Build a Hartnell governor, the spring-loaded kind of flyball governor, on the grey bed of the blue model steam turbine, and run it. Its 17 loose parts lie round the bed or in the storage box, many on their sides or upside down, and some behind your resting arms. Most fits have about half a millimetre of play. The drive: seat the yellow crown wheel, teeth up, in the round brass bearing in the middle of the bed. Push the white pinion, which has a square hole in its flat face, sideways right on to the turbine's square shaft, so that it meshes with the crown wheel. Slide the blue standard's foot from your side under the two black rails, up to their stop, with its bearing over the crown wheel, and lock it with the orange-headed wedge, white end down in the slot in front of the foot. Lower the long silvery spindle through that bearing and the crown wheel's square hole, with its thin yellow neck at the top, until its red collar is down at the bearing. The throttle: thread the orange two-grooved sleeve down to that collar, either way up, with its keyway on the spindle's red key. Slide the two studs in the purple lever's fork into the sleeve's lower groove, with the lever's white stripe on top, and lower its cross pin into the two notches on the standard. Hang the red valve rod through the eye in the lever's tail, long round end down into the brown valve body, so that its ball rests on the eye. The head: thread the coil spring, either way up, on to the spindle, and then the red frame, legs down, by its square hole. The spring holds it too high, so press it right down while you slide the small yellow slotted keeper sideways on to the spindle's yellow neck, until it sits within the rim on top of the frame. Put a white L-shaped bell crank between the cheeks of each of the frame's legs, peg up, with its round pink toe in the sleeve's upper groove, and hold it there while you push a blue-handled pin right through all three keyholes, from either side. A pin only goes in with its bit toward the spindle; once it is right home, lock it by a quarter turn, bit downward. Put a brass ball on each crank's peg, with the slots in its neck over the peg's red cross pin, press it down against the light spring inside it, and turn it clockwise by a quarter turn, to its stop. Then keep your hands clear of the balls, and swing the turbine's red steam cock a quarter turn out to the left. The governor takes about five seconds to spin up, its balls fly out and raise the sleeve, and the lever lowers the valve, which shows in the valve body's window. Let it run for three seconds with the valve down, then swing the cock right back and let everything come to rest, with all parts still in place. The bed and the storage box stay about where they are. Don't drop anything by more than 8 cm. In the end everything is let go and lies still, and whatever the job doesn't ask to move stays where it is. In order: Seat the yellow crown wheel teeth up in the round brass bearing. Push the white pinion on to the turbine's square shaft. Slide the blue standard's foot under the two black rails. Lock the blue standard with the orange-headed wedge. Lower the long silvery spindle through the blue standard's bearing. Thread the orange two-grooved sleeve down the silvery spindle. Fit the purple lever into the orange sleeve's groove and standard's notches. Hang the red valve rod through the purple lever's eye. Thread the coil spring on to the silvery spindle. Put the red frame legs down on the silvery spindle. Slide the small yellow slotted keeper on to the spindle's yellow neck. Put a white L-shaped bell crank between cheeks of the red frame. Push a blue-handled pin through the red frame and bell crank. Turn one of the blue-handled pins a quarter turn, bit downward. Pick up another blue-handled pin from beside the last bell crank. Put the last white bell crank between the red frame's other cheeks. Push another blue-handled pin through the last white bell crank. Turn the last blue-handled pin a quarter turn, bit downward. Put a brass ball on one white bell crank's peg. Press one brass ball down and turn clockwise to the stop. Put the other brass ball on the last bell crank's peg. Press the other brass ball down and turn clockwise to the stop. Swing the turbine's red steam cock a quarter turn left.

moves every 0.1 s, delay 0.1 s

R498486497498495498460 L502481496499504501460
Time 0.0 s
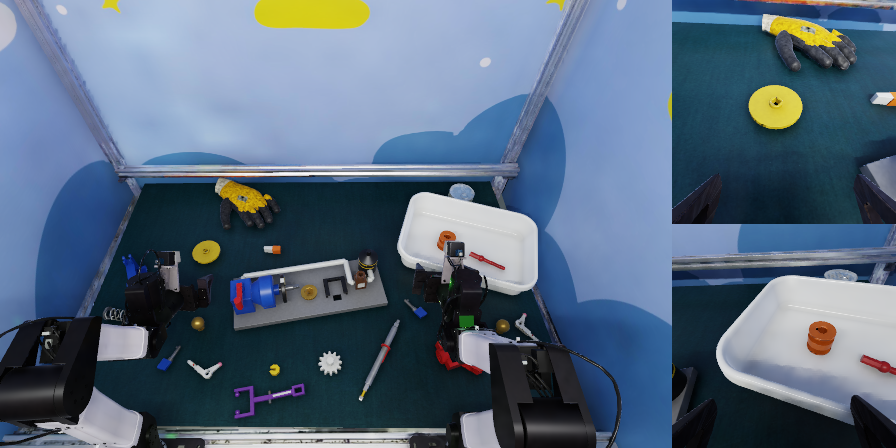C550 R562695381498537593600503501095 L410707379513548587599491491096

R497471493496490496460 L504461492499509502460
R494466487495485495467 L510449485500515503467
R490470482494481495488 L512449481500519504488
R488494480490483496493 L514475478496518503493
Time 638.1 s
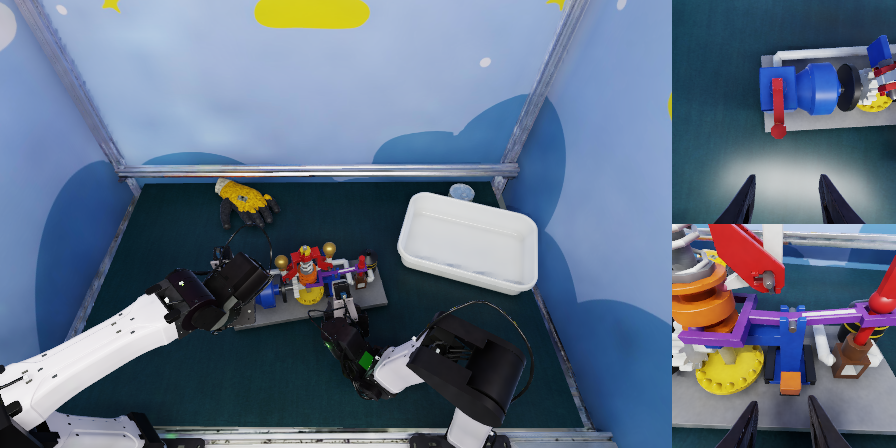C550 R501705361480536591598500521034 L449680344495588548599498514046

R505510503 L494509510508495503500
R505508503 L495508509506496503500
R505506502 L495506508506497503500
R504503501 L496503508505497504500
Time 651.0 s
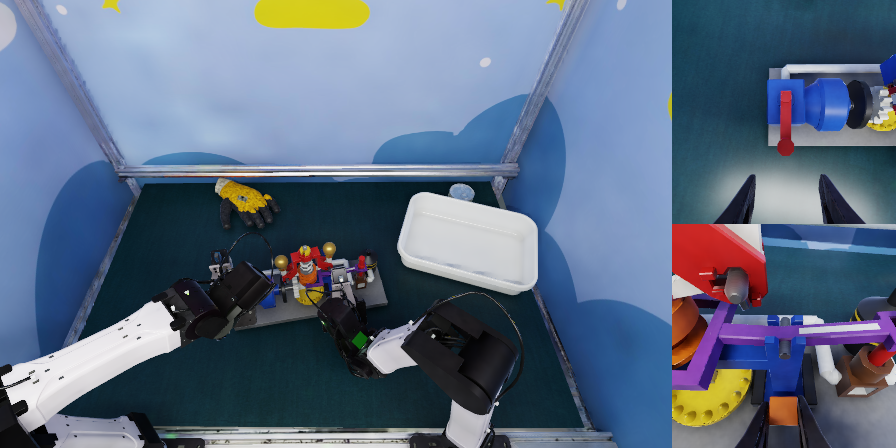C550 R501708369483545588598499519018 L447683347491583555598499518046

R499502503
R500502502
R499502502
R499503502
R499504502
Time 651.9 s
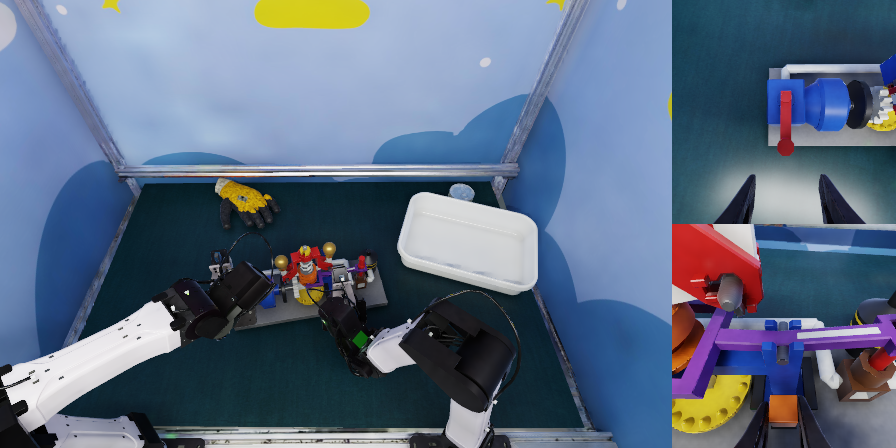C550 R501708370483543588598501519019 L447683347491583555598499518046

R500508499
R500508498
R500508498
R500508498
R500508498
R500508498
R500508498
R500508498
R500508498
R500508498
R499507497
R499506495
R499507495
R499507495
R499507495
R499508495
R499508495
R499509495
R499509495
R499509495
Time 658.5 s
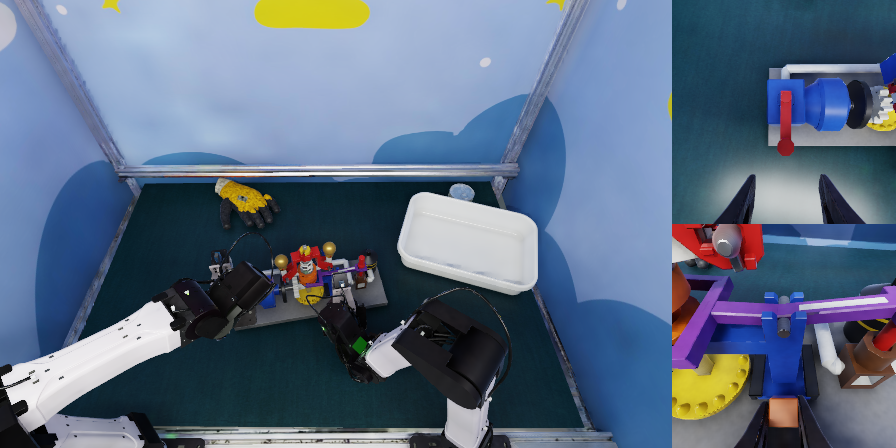C550 R501711368483544588598500519019 L447683347490583555598499518046

R500501500499499500508
hold
hold
hold
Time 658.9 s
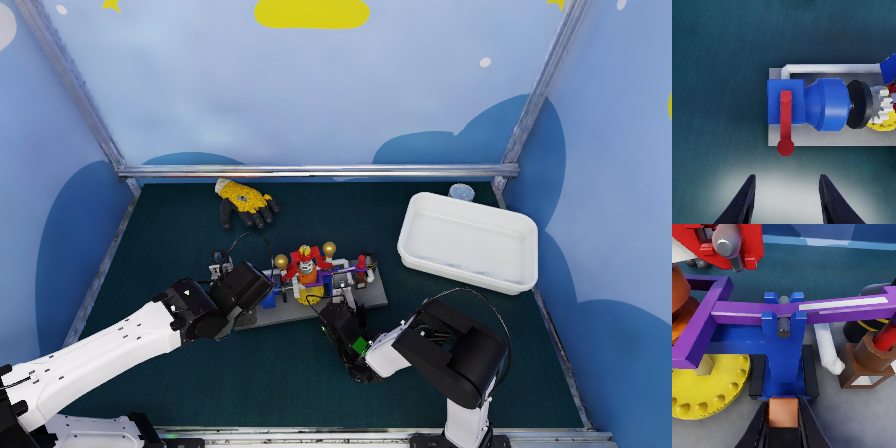C550 R501711368483544588598500519019 L447683347490583555598499518046

R499499500
R499498501
R500497502
R500496503
R499495503
R499495504
R499495504
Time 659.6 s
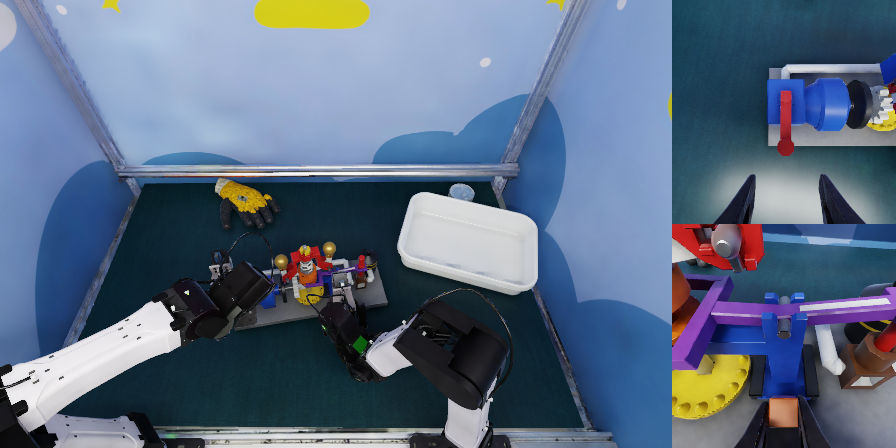C550 R501711368483545588598500519019 L447683347490583555598499518046

R498495504
R498495504
R499494504
R499495504
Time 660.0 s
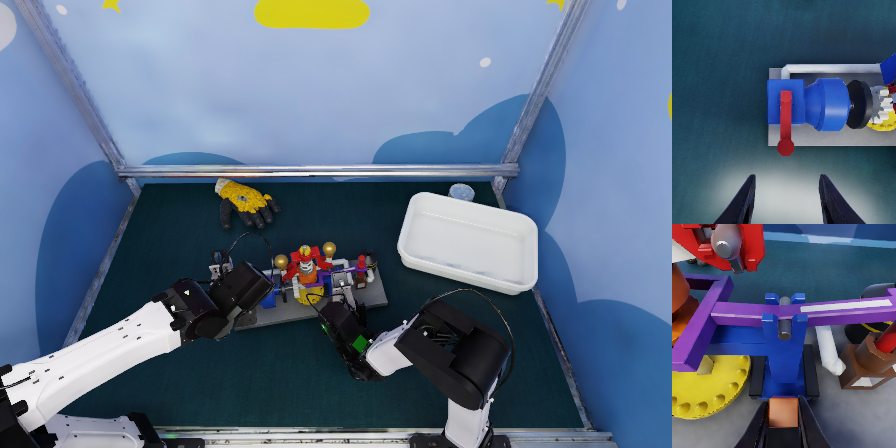C550 R501711368483545588598500520019 L447683347490583555598499518046

R499495504
R499495504
R499495503
R499495503
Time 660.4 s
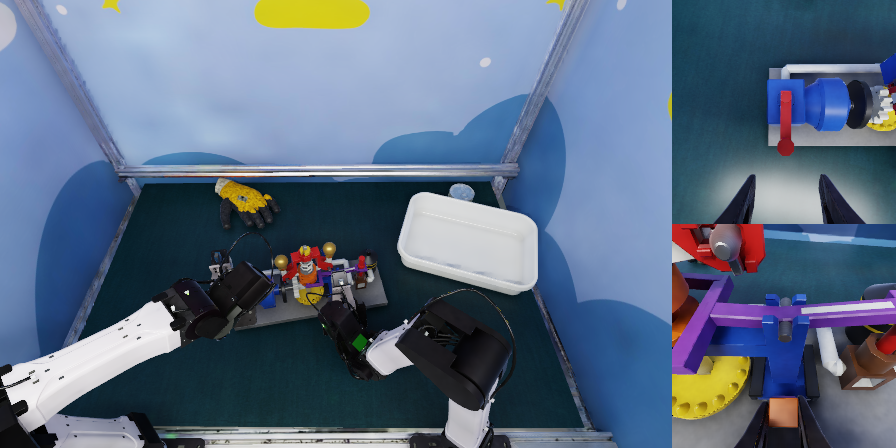C550 R501711368483546587598499520019 L447683347490583555598499518046

R499495503
R499495504
R498496504
R498497504
R498497505
R498498505
R498498505
R498498505
R498498505
R498498505
R498498505
R498498505
R498498505
R498498505
R498498505502501502500
R498497505502501502500
R498495505
R498494505502501502500
R498493505502501502500
R499493505502501502500
R498493505502501502500
R499493505502501502500
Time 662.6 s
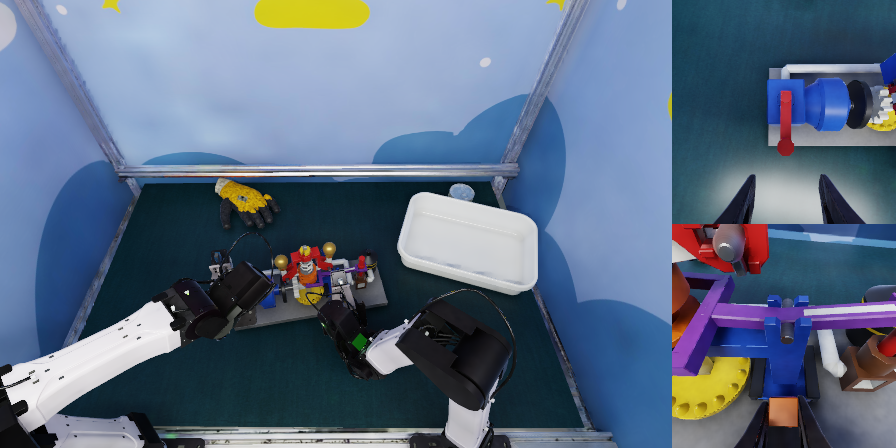C550 R501711368483546587598498520019 L447683347490583555598499518046

R499494505502501502500
R498494505502501503500
R498494505502501503500
R498494505502501503500
R499494505502501503500
R499494505502502503500
R498494505502501503500
R498494505502501503500
R499494505502501503500
R498493502502501503500
R498492499502501503500
R498493499502501503500
R499492498502501503500
R499492498502501502500
R499492498502501502500
R499492498502501502500
R499492499502501503500
R500492501502502503500
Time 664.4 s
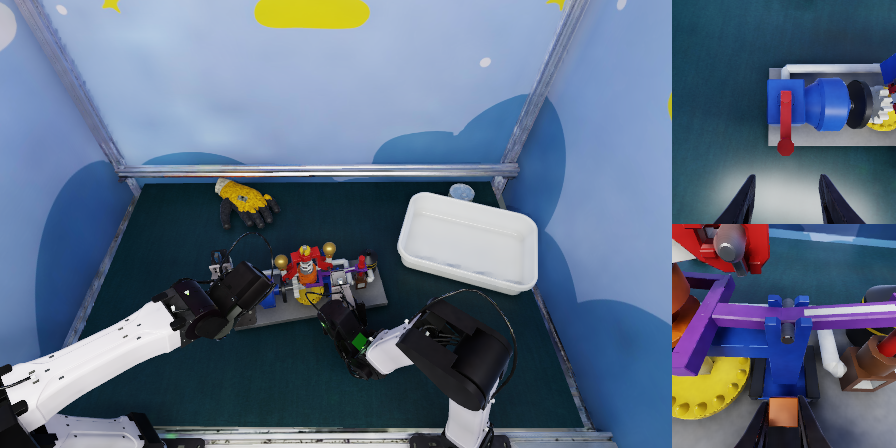C550 R501711368483547587598498521019 L447683347490583555598499518046

R500493503502502502500
R500494504502502502500
R499494505503502502500
R499494505503502503500
R499494505503502503500
R499494505503502503500
R499494505503502502500
R499494505503502503500
R499494505503502503500
R499494505502501502500
R499494505502501502500
R499494505502501502500
R498494505502501502500
R498495505502501502500
R498494505502501502500
R498495506502501502500
R498495506502501502500
R498495507502501502500
R498495507502501502500
R498495508502501502500
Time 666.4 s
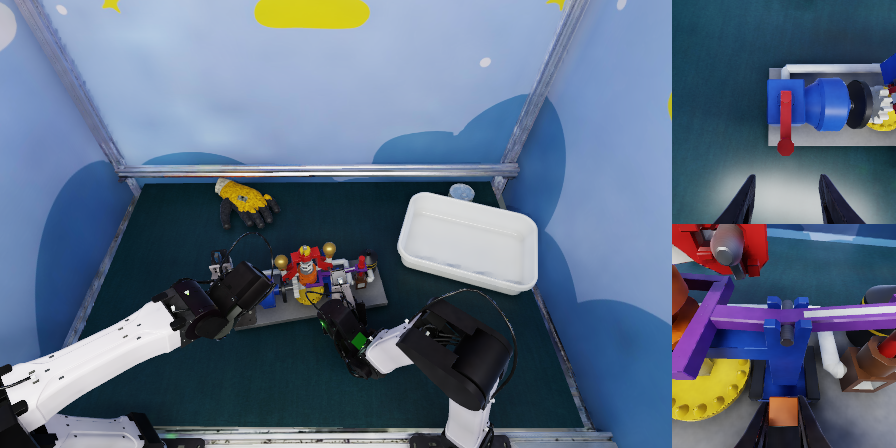C550 R501711368483547587598498520019 L447683347490583555598499518046

R498495508
R498496507
R498496507
R498496507
R498496507
R498496506
R498495507
R498496507
R498496507
R498497504501500501515
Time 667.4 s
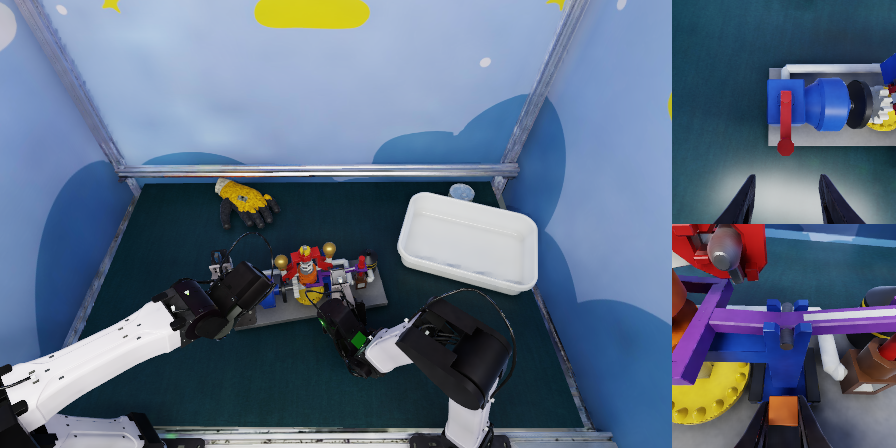C550 R501711369483547587598498520019 L447683347490583555598499518046

R498499501501500501515
R500504496499499499510
R503518486494497494500
R504523484492497493500
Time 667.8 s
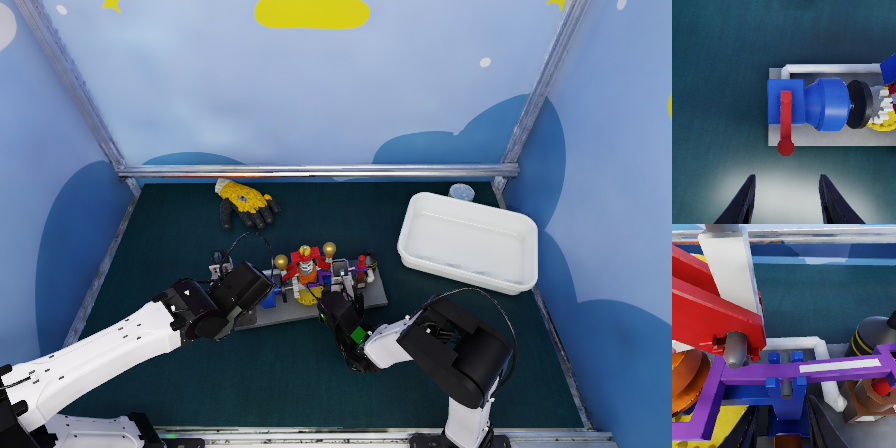C550 R500704373483539590598504517033 L447683347490583555598499518046

R504523484492497493500
R504523485492497493500
R505523485492497492500
R505523486493497492500
R505521487493497493500
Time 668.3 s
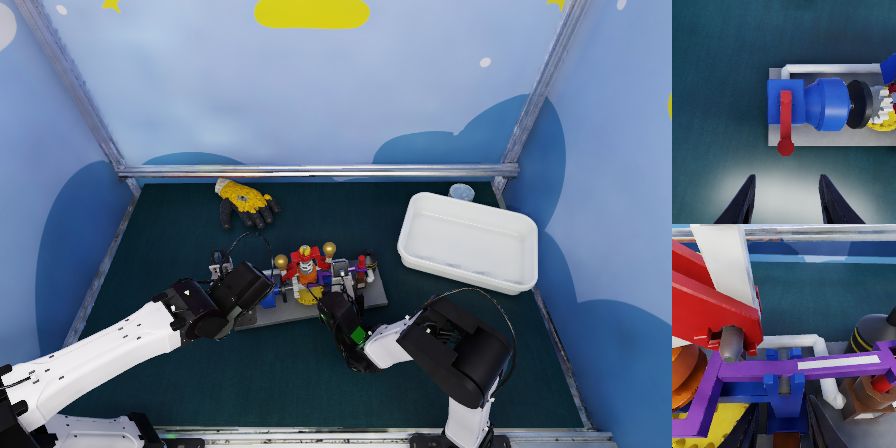C550 R500706373483540590598503517033 L447683347490583555598499518046

R503515490495497495500
R500509494497498497500
R498504497498498499500
R497502498
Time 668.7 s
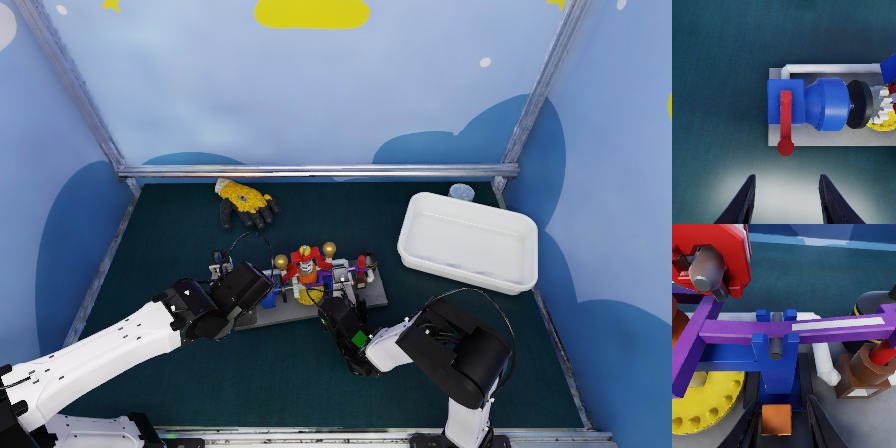C550 R502710370484545588598499518033 L447683347490583555598499518046

R498500500
hold
hold
hold
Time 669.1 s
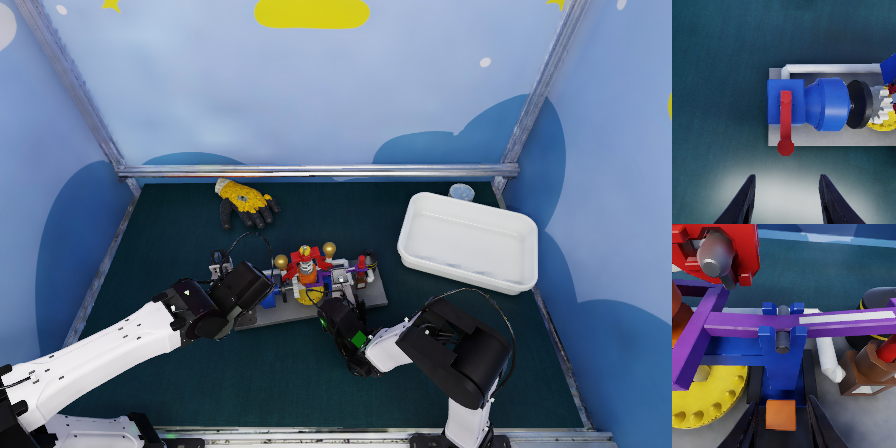C550 R501710369483546587598499519033 L447683347490583555598499518046

hold
R500498499501500500510 L499503503
R501496497501500500510 L498507505
R502495493501500500506 L498510507500502500500
R503493489 L497514508499503501500
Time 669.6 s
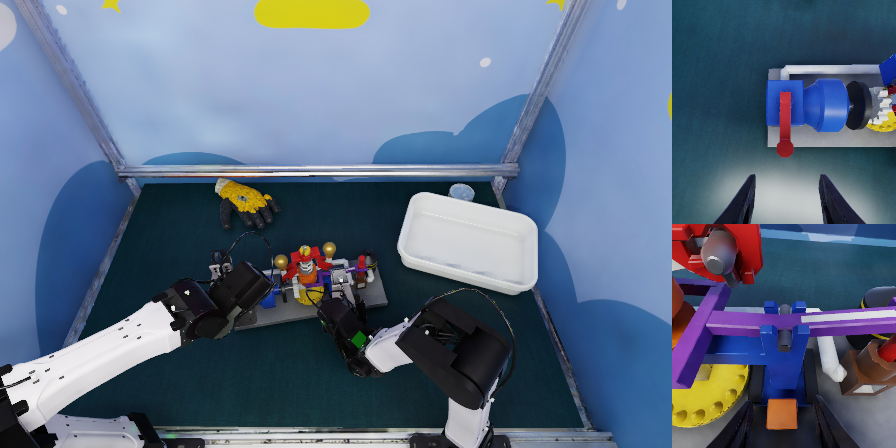C550 R501711369483547587598499520042 L447684347491583555598499518046

R504489486 L499515509499503500500
R505486484 L501515510
R508485480501503500500 L502515510
R511485477501504500500 L503514510
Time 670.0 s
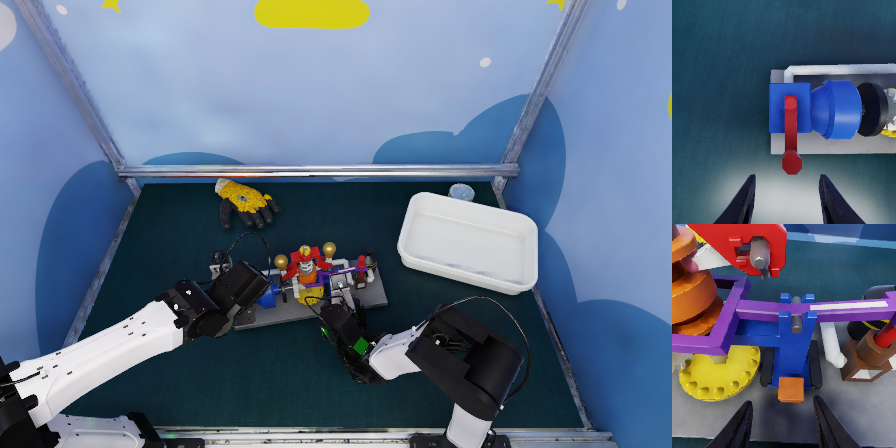C550 R500708364480546586597499523042 L445688350490583554598500517046

R519482473501502500500 L503512509
R525481473501501500500 L503510508
R527482475502500500500 L502509506
R519488484 L502507504
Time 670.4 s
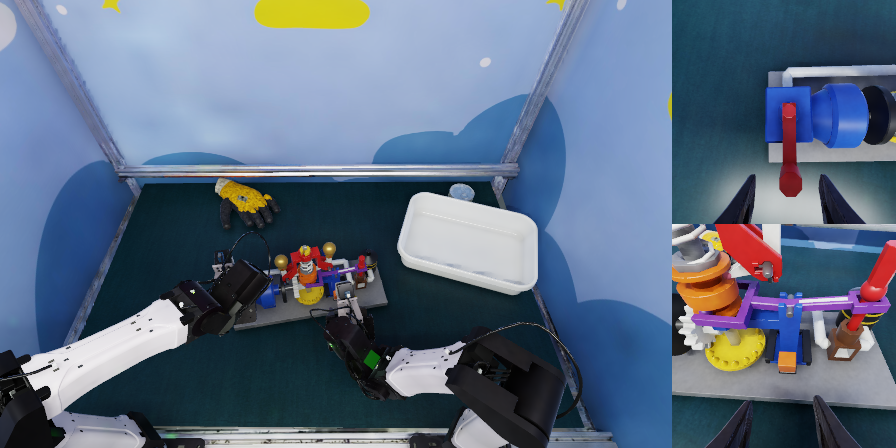C550 R504702355477545586597501525042 L445691352491583555599500517046

R518496487501499498500 L502506503
R519499489501499497500 L502505503
R519498489502498498500 L501505502
R515496491502497499500 L500505502
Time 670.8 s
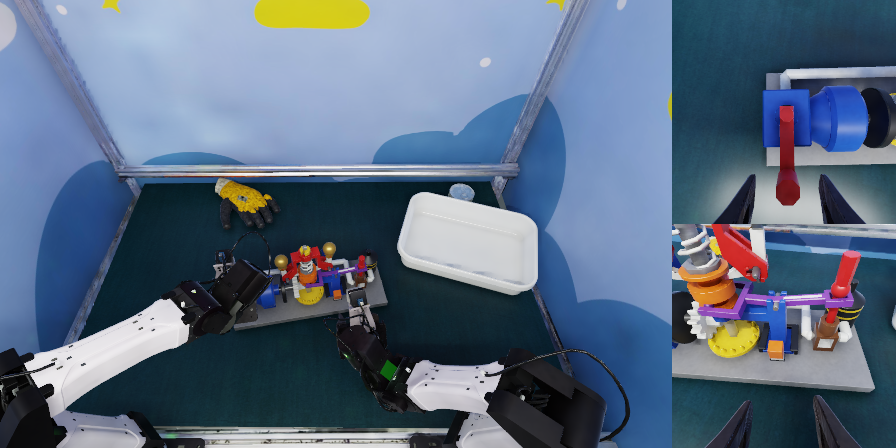C550 R509699351475544587596501527042 L446691353491583555599500517046

R511497493502497499500 L500505501
R509498494501497499500 L500506501
R509499495501497499500 L501505501
R509499495501498499500 L501505501
